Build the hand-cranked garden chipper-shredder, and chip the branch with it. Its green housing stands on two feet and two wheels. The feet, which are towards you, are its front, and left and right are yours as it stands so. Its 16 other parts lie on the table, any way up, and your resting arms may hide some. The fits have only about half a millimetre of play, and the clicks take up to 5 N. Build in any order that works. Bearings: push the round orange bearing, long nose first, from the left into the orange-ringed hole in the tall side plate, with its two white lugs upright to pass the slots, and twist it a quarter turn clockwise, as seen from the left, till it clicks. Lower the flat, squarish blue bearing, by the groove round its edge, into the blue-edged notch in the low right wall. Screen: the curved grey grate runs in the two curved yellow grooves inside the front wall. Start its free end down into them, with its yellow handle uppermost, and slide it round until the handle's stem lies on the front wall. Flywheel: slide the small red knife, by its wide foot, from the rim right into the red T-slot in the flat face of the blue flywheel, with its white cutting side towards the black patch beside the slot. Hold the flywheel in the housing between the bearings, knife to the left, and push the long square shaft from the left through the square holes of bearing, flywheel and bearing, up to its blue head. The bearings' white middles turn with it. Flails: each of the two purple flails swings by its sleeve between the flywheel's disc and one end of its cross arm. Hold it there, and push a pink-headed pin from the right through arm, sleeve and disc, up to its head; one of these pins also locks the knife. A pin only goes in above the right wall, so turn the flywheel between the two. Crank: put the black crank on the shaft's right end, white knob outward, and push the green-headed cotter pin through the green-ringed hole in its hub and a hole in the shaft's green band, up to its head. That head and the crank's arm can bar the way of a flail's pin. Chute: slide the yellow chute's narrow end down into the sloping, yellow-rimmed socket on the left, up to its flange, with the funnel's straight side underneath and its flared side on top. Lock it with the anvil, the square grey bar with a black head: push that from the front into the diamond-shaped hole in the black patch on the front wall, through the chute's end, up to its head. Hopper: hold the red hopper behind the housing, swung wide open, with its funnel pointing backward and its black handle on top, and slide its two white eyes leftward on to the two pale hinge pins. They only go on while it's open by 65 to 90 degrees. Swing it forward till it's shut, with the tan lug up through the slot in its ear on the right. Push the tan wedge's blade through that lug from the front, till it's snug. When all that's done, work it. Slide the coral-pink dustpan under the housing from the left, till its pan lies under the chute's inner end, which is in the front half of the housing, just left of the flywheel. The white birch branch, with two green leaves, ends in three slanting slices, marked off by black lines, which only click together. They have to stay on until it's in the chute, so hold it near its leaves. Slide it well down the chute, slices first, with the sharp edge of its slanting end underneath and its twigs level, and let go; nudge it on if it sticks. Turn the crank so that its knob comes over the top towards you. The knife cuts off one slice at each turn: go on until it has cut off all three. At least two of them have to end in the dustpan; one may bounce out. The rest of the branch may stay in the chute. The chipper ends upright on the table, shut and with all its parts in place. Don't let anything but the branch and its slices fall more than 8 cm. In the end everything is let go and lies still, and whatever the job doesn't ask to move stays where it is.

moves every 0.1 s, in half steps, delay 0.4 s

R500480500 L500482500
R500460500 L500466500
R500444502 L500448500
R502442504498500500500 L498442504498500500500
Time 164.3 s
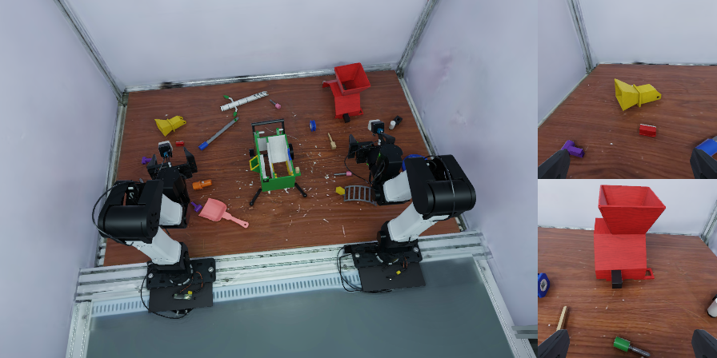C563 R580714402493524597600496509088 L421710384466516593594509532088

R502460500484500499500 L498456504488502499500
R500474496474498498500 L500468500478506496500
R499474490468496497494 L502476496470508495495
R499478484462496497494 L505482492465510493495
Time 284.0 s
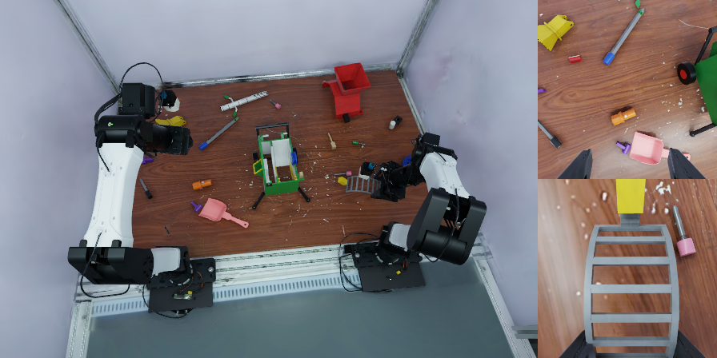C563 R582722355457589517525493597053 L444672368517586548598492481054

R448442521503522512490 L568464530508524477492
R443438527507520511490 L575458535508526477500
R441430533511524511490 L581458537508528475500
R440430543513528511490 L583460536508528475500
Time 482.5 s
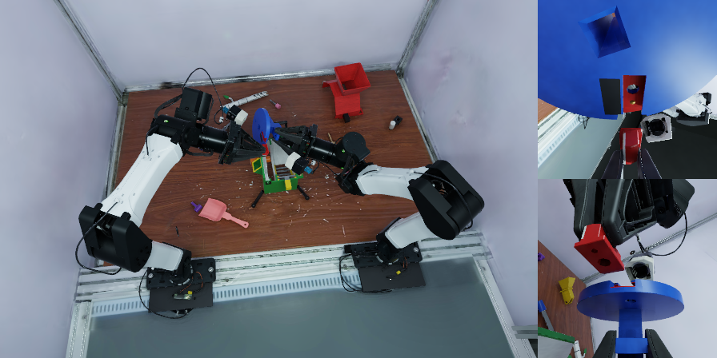C563 R504668370406481529529411536019 L499664354593537495537407502009

hold
hold
L500502502500498498492
L500502504
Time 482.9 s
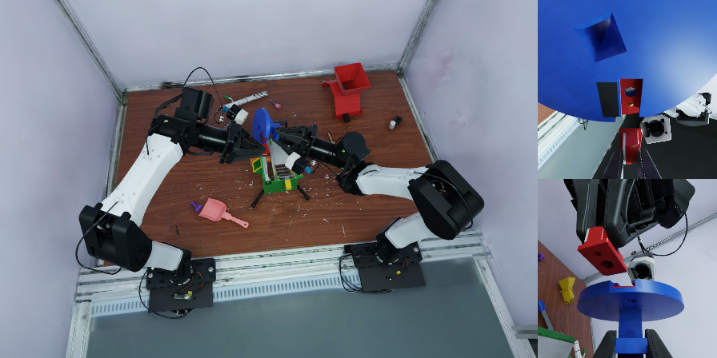C563 R504668370406481529529411536019 L499664354593537495537407501009

L500502504
L498506502
L498506502
L498506502
L498506502
L498506502
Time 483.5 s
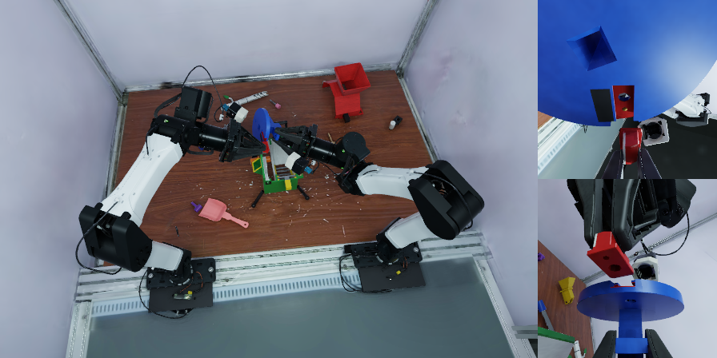C563 R504668370406481529529411536019 L499663355593536496536407499009

L498504502
hold
hold
hold
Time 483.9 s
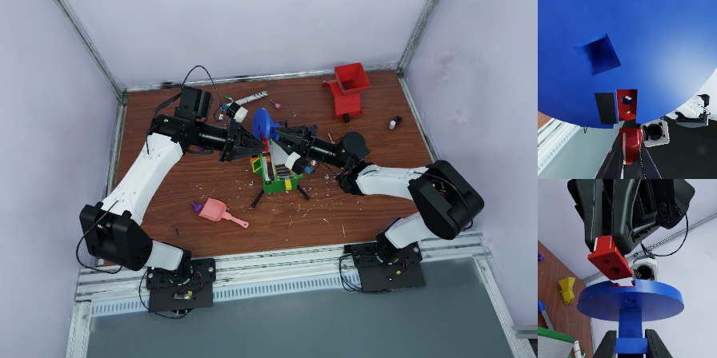C563 R504668370406481529529411536019 L499664356593536496536407500009

hold
L498500500
L498500502498502502492
L498502502
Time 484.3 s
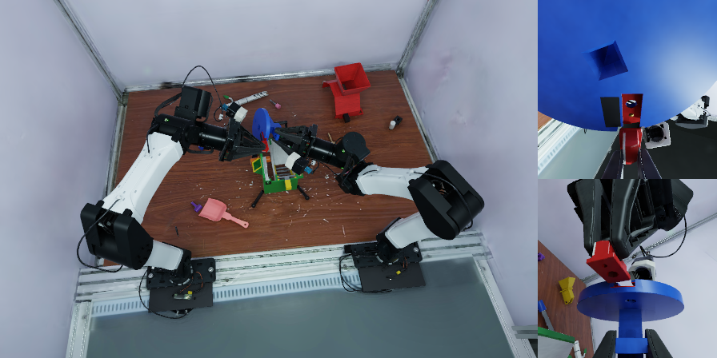C563 R504668370406481529529411536019 L499664356593536496536407501009

L500504502
L500506500
L500504502
L500502504
L500502504
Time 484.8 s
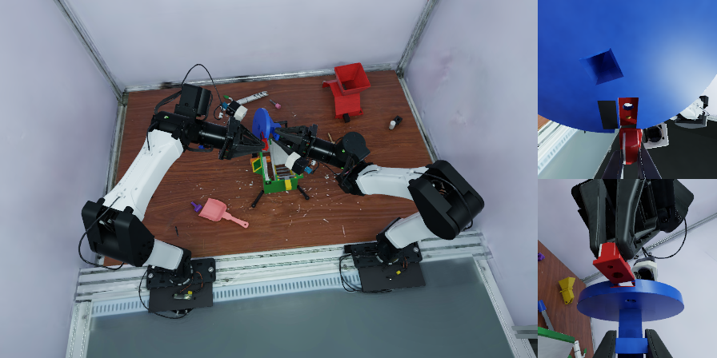C563 R504668370406481529529411536019 L499664357593536495536407501009

L500502504
L500500502
L500500504
L498500504
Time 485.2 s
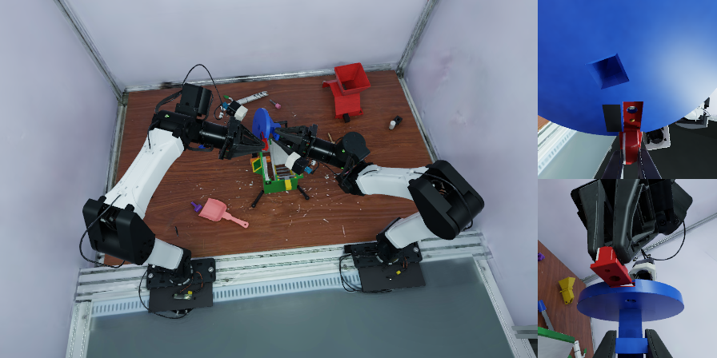C563 R504668370406481529529411536019 L499664357593537495537407501009

L498500504
L498500504
L500500504
hold
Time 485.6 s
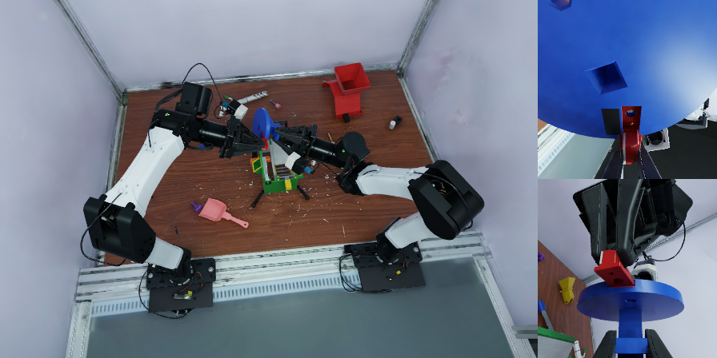C563 R504668370406481529529411536019 L498664358593536495537407501009

hold
hold
hold
hold
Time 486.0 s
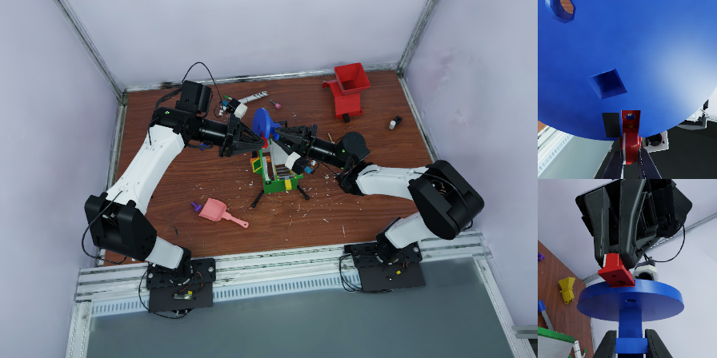C563 R504668370406481529529411536019 L498664359593537495537407501009

L497500510498500500509
L496500518
L496500518
L494502518
L494502518504498502500
L494502518
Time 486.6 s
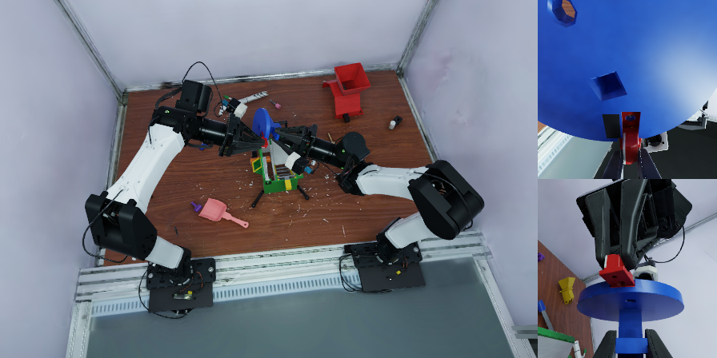C563 R505668371406481530530411536019 L498664360593536494536407502009

L494502520
L494502520
L494502518
L495502516506496503500
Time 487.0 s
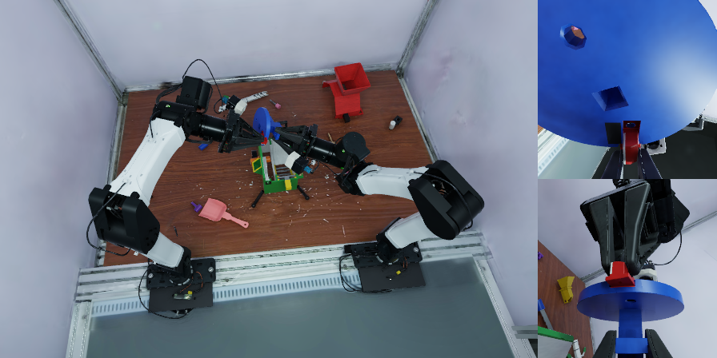C563 R505668371406481530530411536019 L498664362593536494536407502009

L495504512506496503500
L495504508506496503500
L497504508506496503500
L497504508506496503500
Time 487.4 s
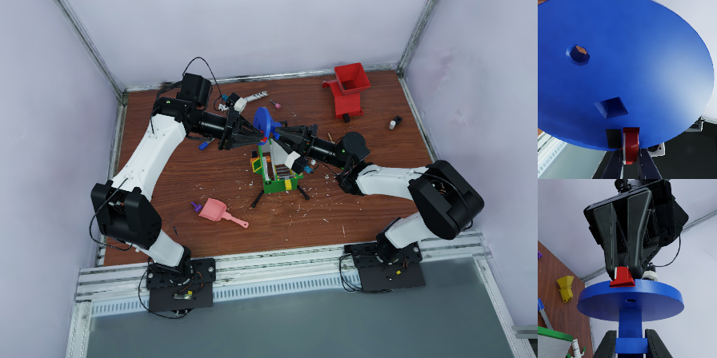C563 R505668371407481530530411536019 L498664364593536494536407502009

L497504508
L498504504
L498504502
hold
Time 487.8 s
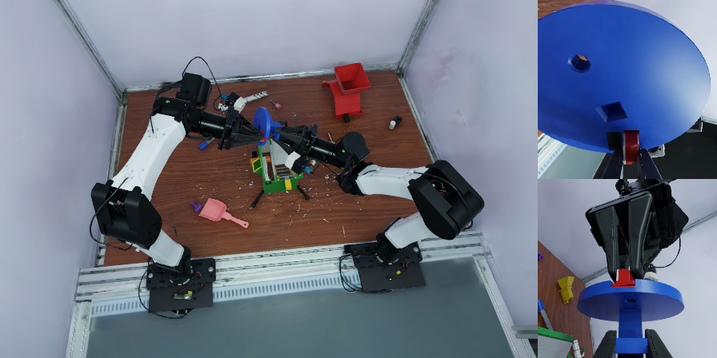C563 R505668371406481530530411536019 L497664364593536494536407502009

hold
hold
hold
hold
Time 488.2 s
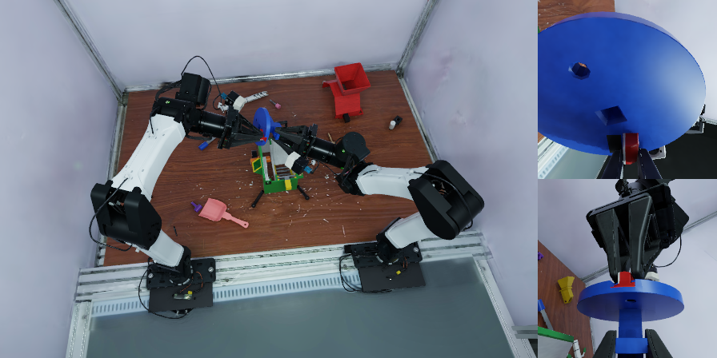C563 R505668371406481530529411536019 L497664365593536496536407500009

hold
hold
L498500500500500500514
L500500500500500500512
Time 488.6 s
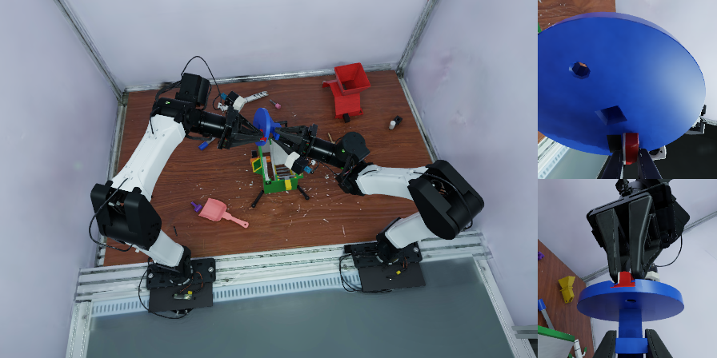C563 R505668371406481530529411536019 L497664365593537496537407501009

L500498496498502500507
R502496504 L505496492496504498500
R502496504 L505496490496504498500
R502498504 L505496490496504498500
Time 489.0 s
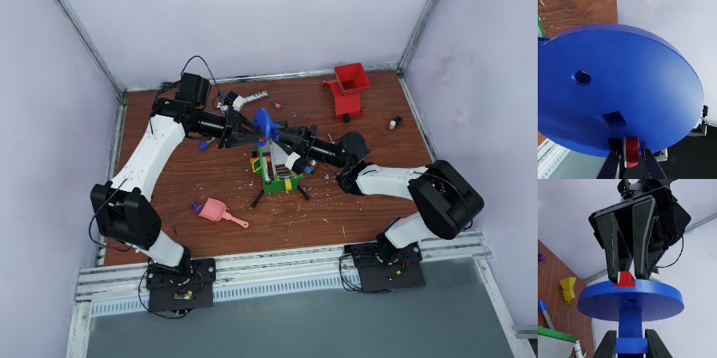C563 R504668370406481528528411536019 L497665366592538498538408500021

R502496504 L505496490496504496500
R502498504 L503494494
R502498504 L503494494
R502498504 L502496496
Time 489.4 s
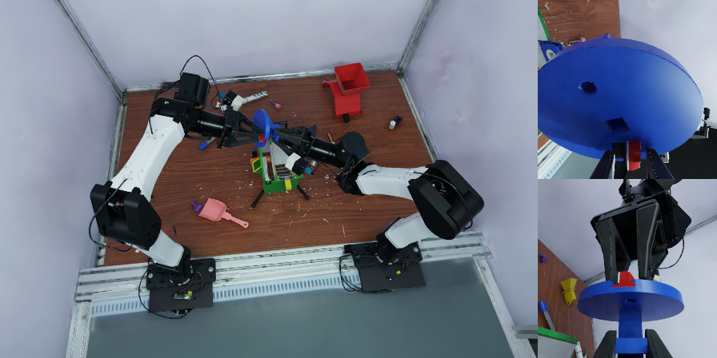C563 R504668370406481528528411536019 L496665366592539498539408500021

R502498504 L502496498
hold
hold
hold
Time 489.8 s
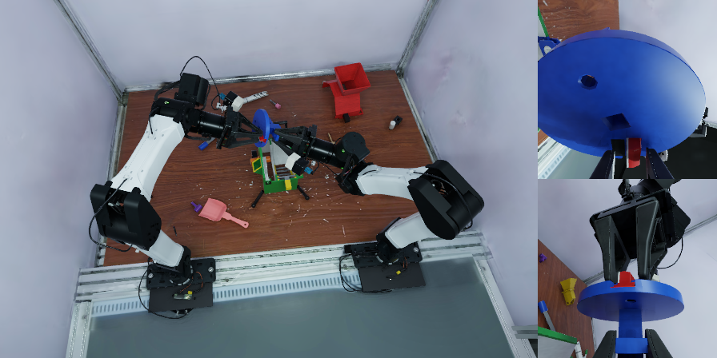C563 R504668370406481528528411536019 L497665365593538497538407501021

hold
hold
R502494502496500496490 L488496501
R503488506491500491490 L474490500
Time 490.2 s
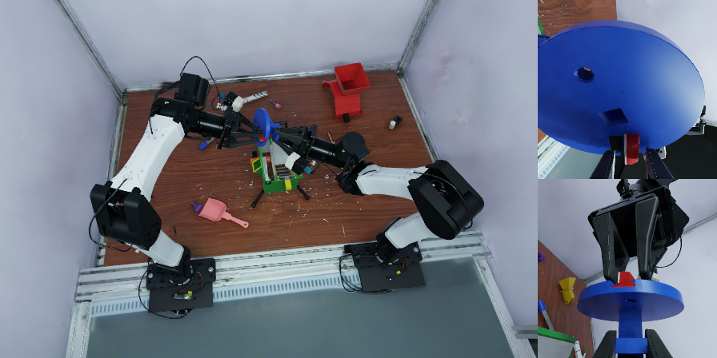C563 R504668370406481529529411536019 L497664365593537496537407501021

R505478507481498484490 L454484502507498507500
R505464507478496480490 L435486506515494511500
R507462509470494475490 L425502511524490520500
R507476507463492470490 L419520513530488527500
R506496505455490468490 L416538518533486533505
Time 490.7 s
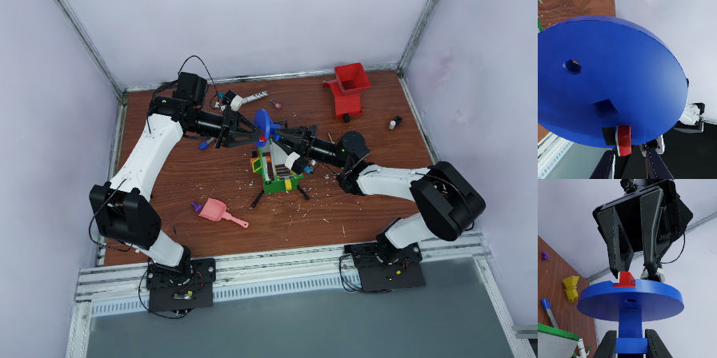C563 R504668371406485529526412539019 L494662365593537498537407499021

R508508503449488465490 L416542522537488535505
R506518497454490472490 L434538516529490531500
R509518493456490474490 L436550518525492532500
R509522489456490476490 L436560522523492534500
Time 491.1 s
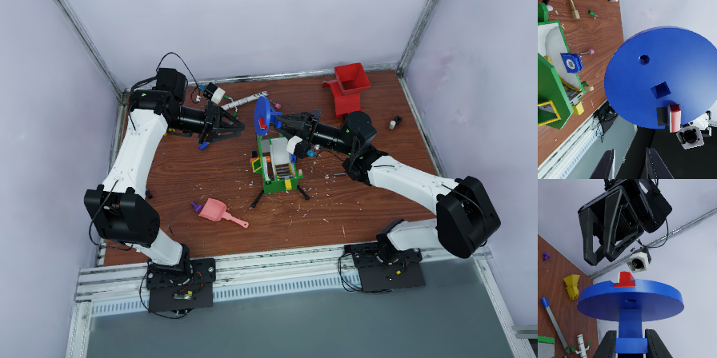C563 R506657373405493530521413545019 L484661368591542507542410491022

R511514491458490478490 L433560526523492532500
R509514493460490480490 L431564532525494534500
R507524493458488480490 L430566536527496535500
R509530491454488480490 L428572540527496537500
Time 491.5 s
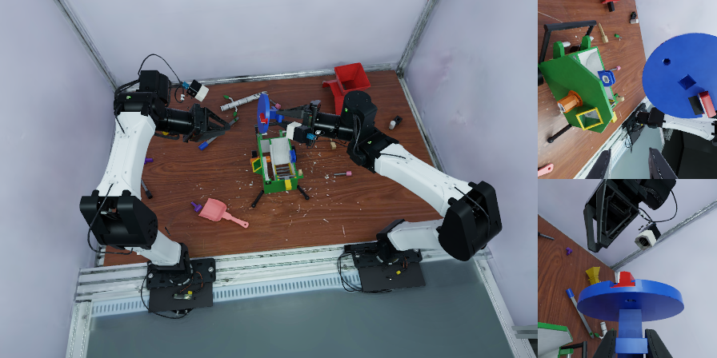C563 R507657375405512529509422562019 L472666372583552519555419480025

R507526489463490485490 L447558529519496530500
R507526485465490487490 L449562534517498530506
R508528483463490489490 L446566537517500532506
R507528487459490488490 L434580544517500534500
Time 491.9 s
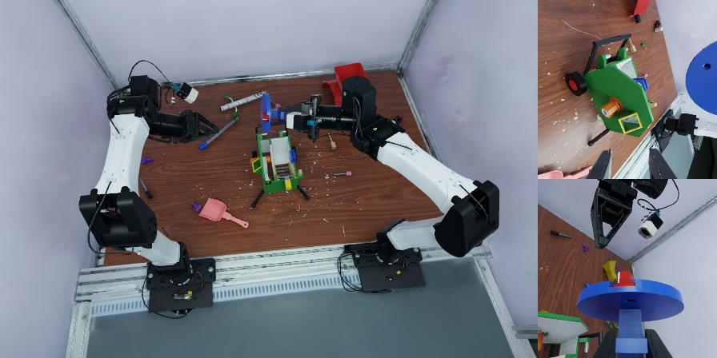C563 R508656376406522526503430572019 L464673376577558526564428474025

R507522487467490491490 L447570535512498527500
R508526483467490491490 L447572535511502529500
R508530481465488493490 L446574537513504531500
R508534483461488492490 L438584545515504535500
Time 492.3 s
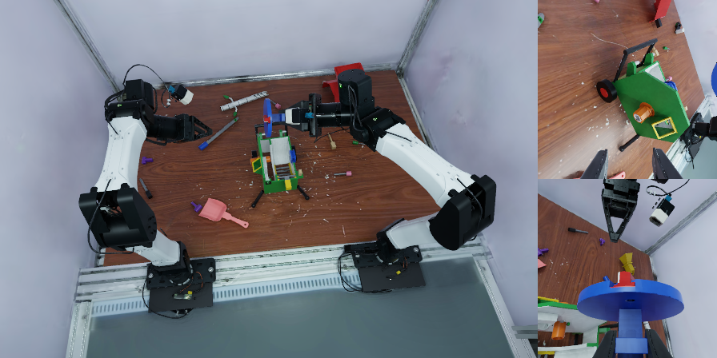C563 R509661377408533521498443582019 L456681381569565533573440466031

R506524482466490495490 L451572532509502529500
R504528480464490495490 L451574532509504531500
R504530478462490497490 L451576536511508533500
R504534480458490496490 L446586541513508535500
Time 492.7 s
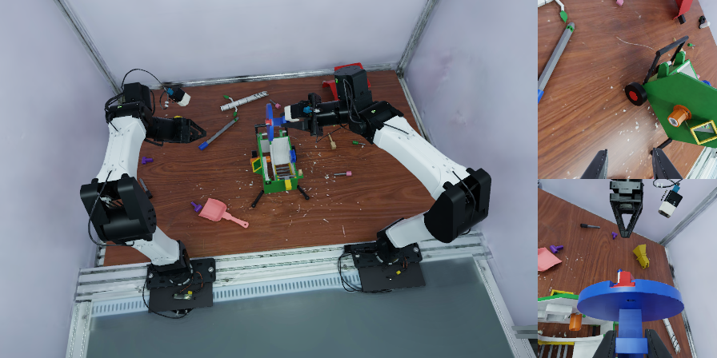C563 R510665377410540516495454589019 L450690386562570536578451461031

R506546482452490496490 L448598541511512539506
R506550478448490495490 L452598542512516543506
R504538476454490498490 L459580536511516537500
R503528472456490498490 L467578533511518537500
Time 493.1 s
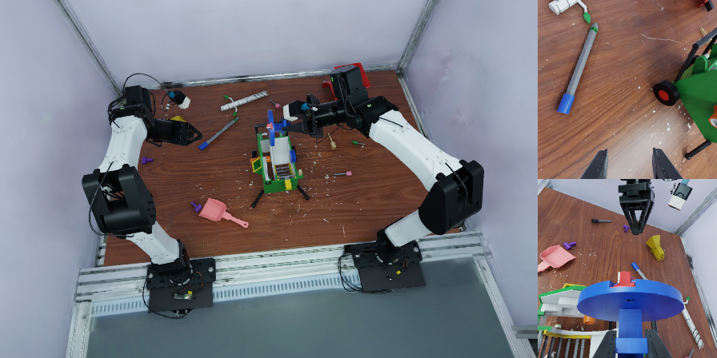C563 R511671378412546510493466594019 L445699391555575538581463454031

R503516472460490500490 L473574530511518537500
R500510474464490503490 L477570528509518535500
R502514474469492505490 L486566521507518533500
R502516474473492506490 L490560517505516529500
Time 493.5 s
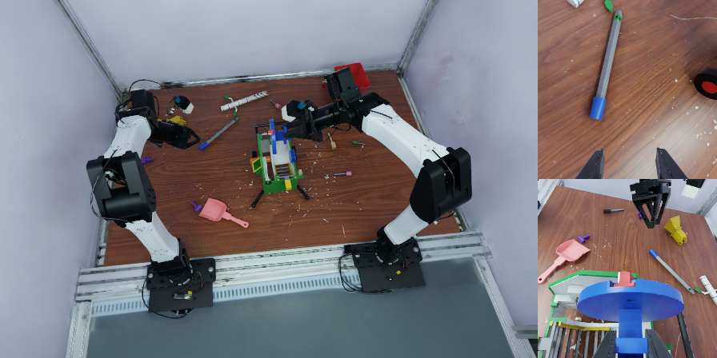C563 R512680378415552501491484598019 L440710397547580538581478446036

R502514474477492506490 L491552513504514526500
R502516474477492506490 L491544509502510520500
R502514474479492506490 L493542505499506516500
R500510474481492506490 L495540506499502512500
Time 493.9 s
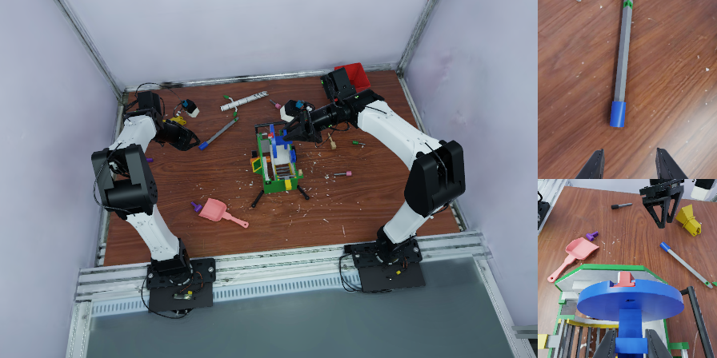C563 R512683378416553496490491599019 L438717400540584538577492437036

R500504476481492506490 L498540504497500510500
R500502476483492509490 L500542504497500510500
R500500476483492509490 L500542502495500508500
R500500476483492509490 L498538498495498508500
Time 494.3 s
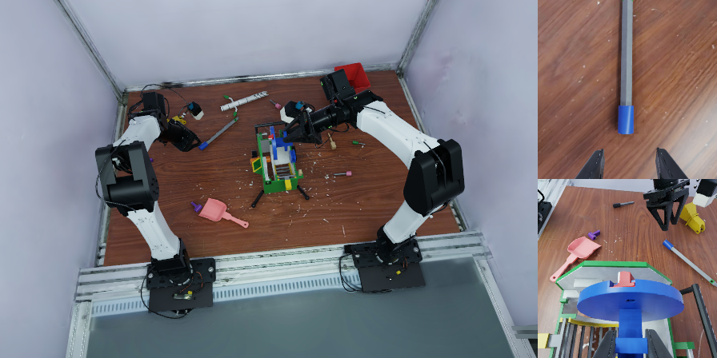C563 R512685378416554495490493599019 L438720402537585538574498433036

R500500480485494507490 L494532495495498508500
R500500482488494505490 L494526495495498508500
R501502486490496503490 L494524495495496506500
R501500490494498501490 L494524495495496506500
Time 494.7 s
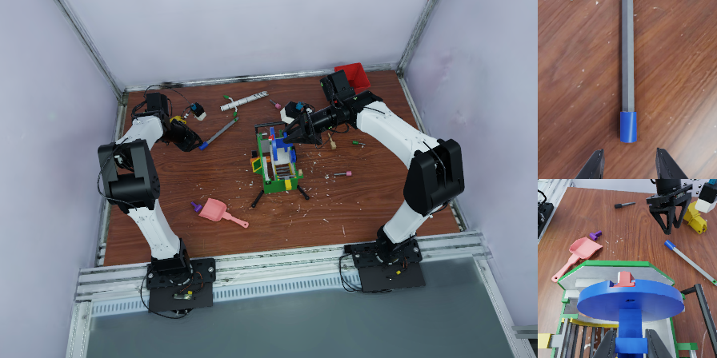C563 R512685377415552493489495599019 L439722404536585538573500431036

R500500496 L495524493495496506500
L495522493493498505500
L496516496496498504500
L498508498
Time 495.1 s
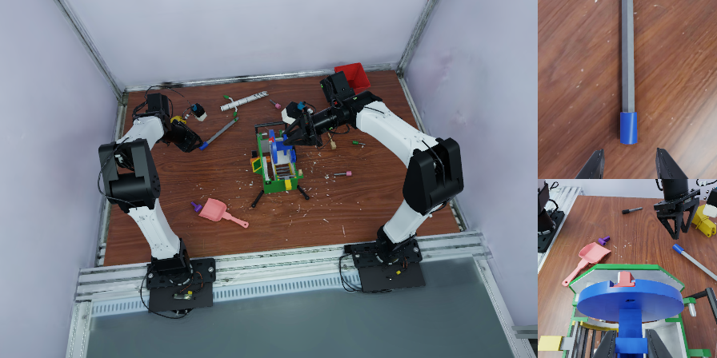C563 R512685375414550489487500599019 L439723404536585538573500431036

hold
hold
hold
hold
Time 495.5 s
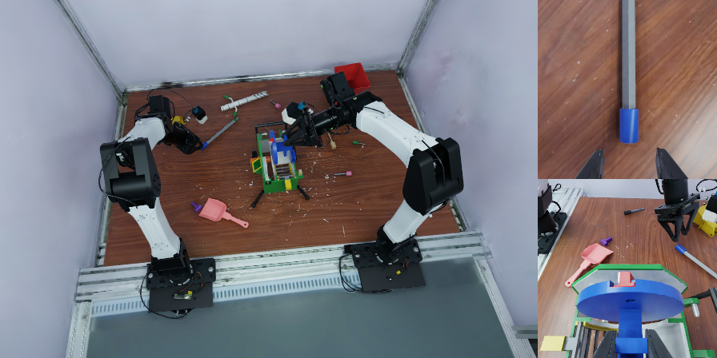C563 R512685375414550488487501599019 L439726403533587536573501432036

L505512507
L511524513
L511530515
L511532513
L507528513
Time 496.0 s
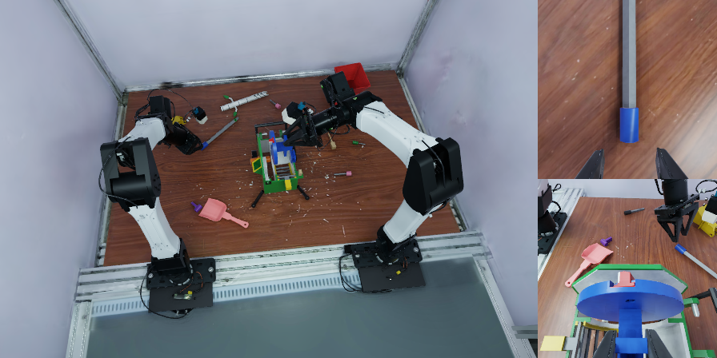C563 R512685375414550488487501599019 L438726403533587537573501432036

L505522512
L503516510
L503516508
L505516509
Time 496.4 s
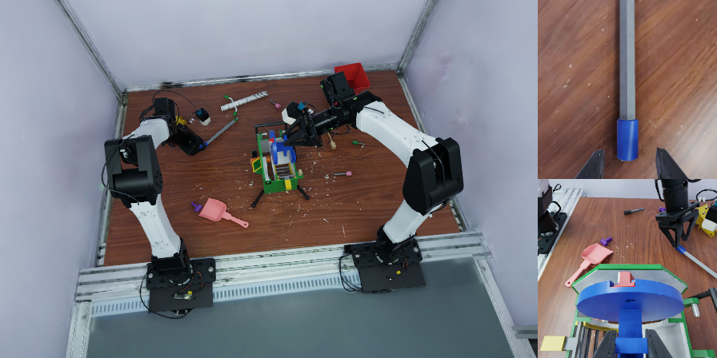C563 R512685375414550488487501599019 L441730405533587536573500432036

L507520509
L505522507
L504516504
L500510504
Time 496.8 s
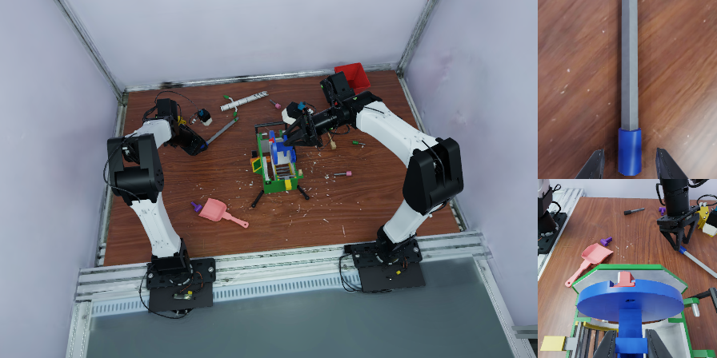C563 R512685375414550488487501599019 L441732406533587537573501432036

L500506502
L500506502
L500506502
L500506500
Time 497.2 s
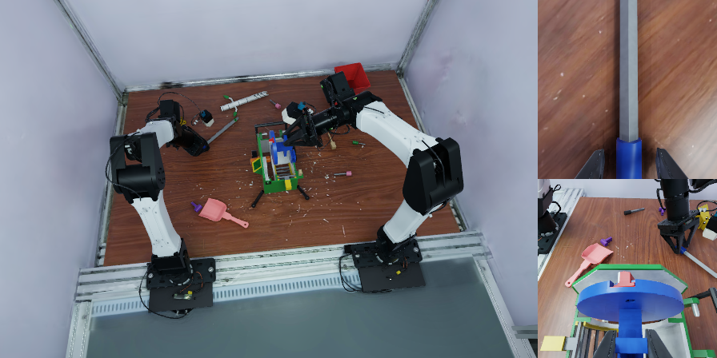C563 R512685375414550488487501599019 L442734407533587537573501432036

L500506500
hold
hold
hold
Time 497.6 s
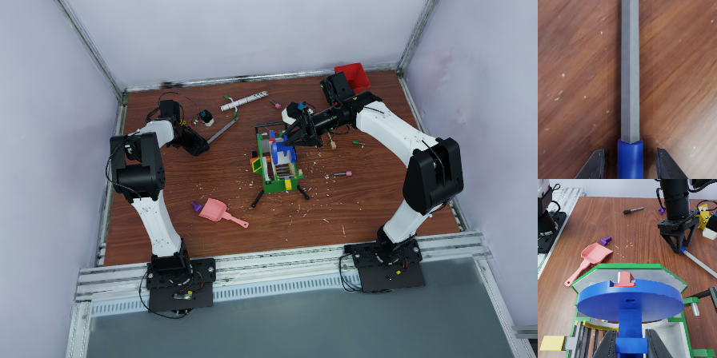C563 R512685375414550489487501599019 L442734407533587537573501432036

L500500500500498500464
L500500500500498500464
L500500500500500500483
L500500500500500500483
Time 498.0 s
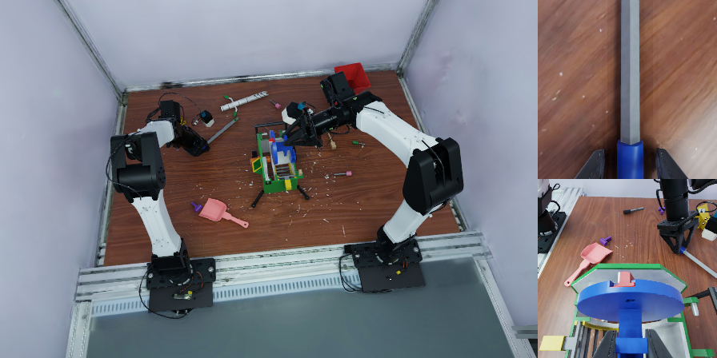C563 R512685375414550489487501599019 L442735407533587537573501432036

L500500500500500500483
hold
hold
hold
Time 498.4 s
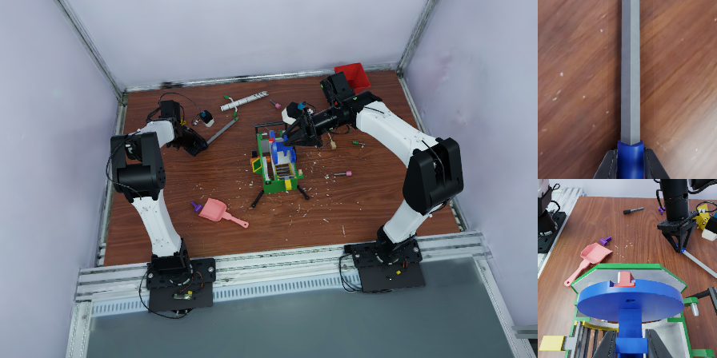C563 R512685375414550489487501599019 L442735407533587537574501432018

hold
R498508498
R496518496
R496526496
R498528498500498500490
R494524499
R492524499
R492522499
R492518497
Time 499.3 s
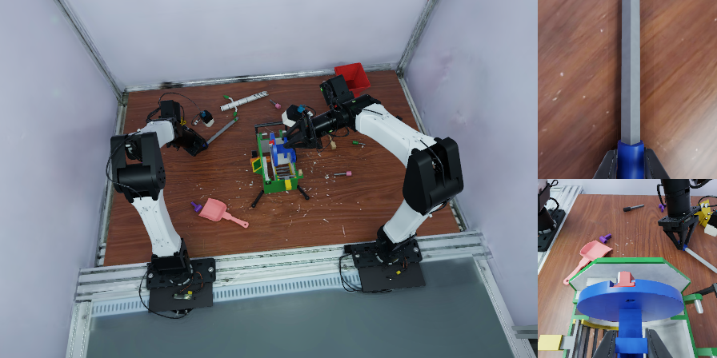C563 R512688375414550489488501599019 L442735407533587537574501432018

R492512499
R494514497
R496518498
R496522496
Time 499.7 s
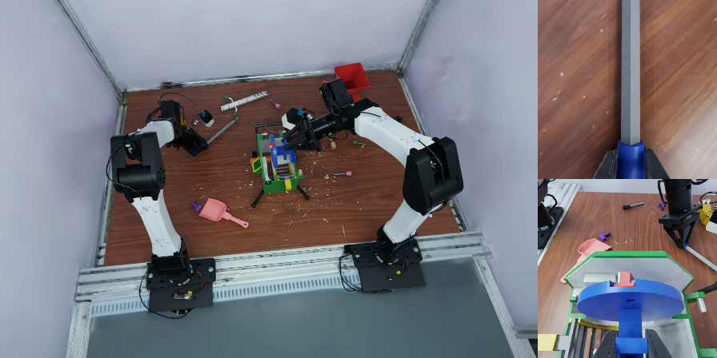C563 R512690375414550489487500599019 L442735407533587537574501432018

R496522498
R496522498
R496522498
R496524498
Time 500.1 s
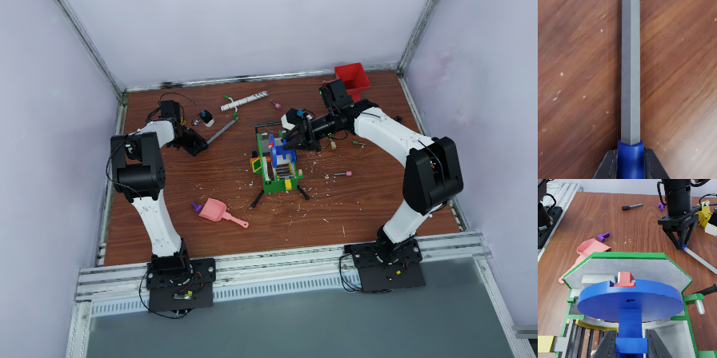C563 R511690375414550489487499599019 L442735407533587537574501432018

R496526498
R494526497
R494524497
R496522498
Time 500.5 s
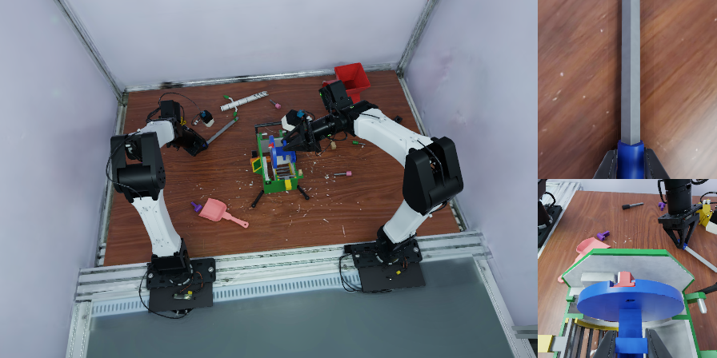C563 R512692375414550490487499599019 L442735407533587537574501432018

R496518498
R496516498
R496516498
R496516498
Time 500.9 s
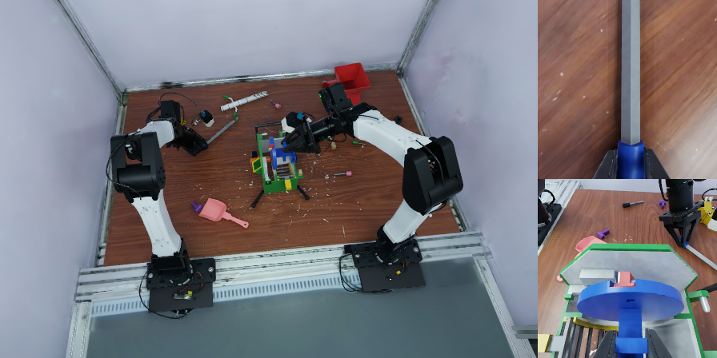C563 R511693375414549490487499599019 L442735407533587537574501432018

R496514498
R498510498
hold
hold
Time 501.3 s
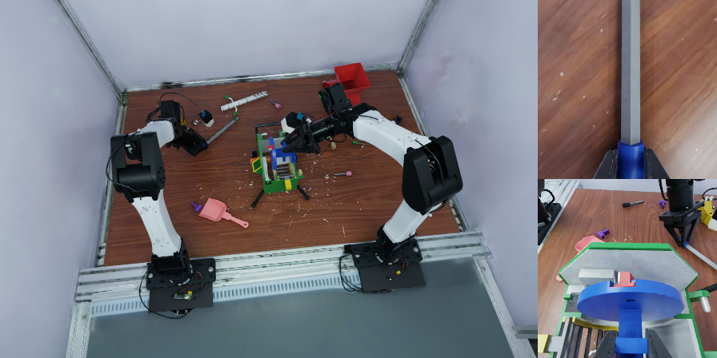C563 R511694375414550489487499599019 L442735407533587537574501432018

hold
hold
R502510502 L500478498
R504520502500502500490 L502456496
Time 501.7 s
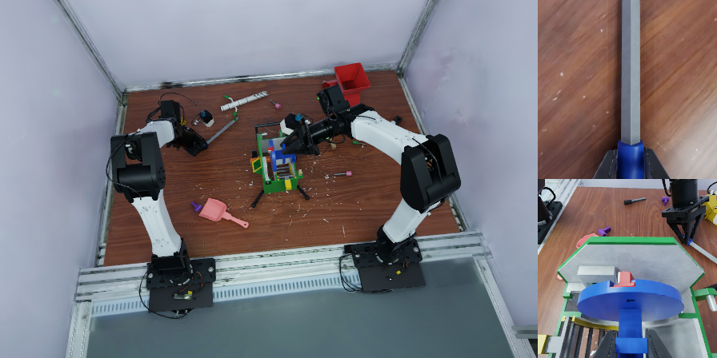C563 R511695374414550488487500599019 L442735407533587537574501432018

R504530502 L497430492508508505490
R504534504 L491406487517514510490
R501520508 L480390474529524515490
R501508508 L473384463539528518490
R501500508 L475410464533526515490
R501498506 L468430453531526515490
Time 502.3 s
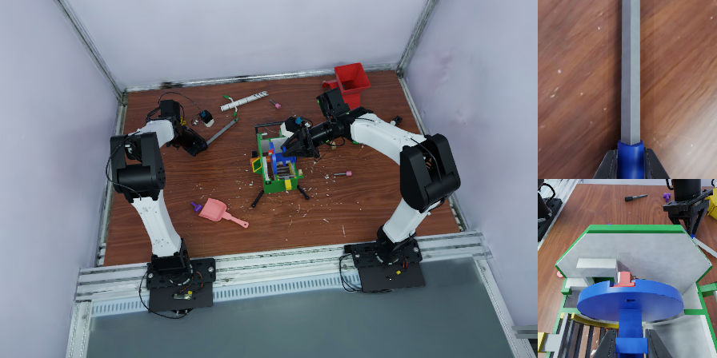C563 R511700374414550488487502599019 L442732405533588535573500431018

R504500504 L467442447531528515490
R504500504 L471446443531528513490
R504500504 L471438445537530511490
L475436446539532512490
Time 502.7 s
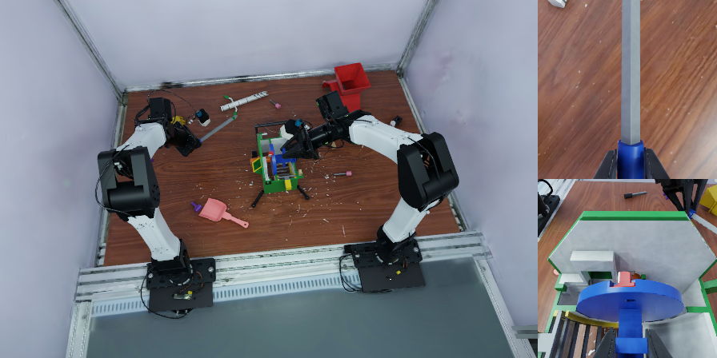C563 R511701374414550488487501599019 L439721400531585543565515425018

L477444444539532512490
L481446440539534514490
L484450434541536514490
L489454443537534511490
